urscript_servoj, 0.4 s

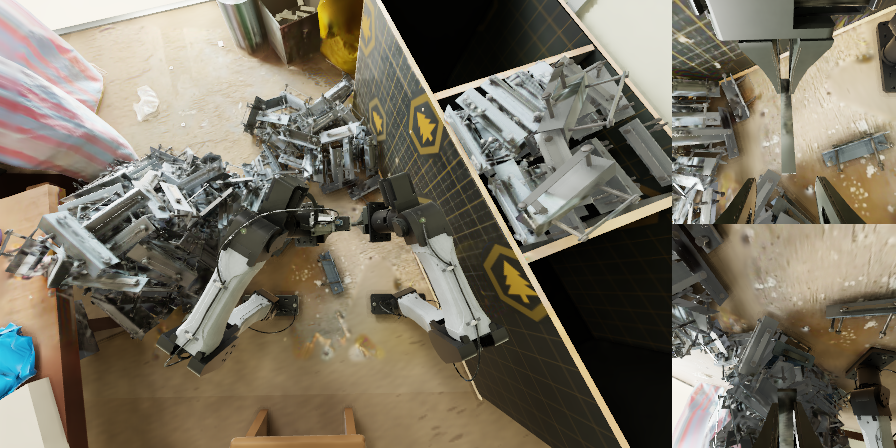R joints 21 77 83 -76 -22 109, 236 -75 253, 17 46 -87, -98 -5 -22, 12. L joints -31 76 91 -74 23 55, 222 21 304, 20 -57 -79, -97 -3 -23, 42. Camera 68 6 887, 26 -2 -97, -1 -100 1
servoj([0.3629, 1.3361, 1.4471, -1.3258, -0.3771, 1.8999]) # right
rq_move(223) # right
servoj([-0.5408, 1.3291, 1.5823, -1.2848, 0.3988, 0.9683]) # left
rq_move(139) # left

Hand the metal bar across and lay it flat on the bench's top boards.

rq_move(255) # right
servoj([-0.6125, 1.3342, 1.4468, -1.1323, 0.3375, 0.8796]) # left
rq_move(138) # left
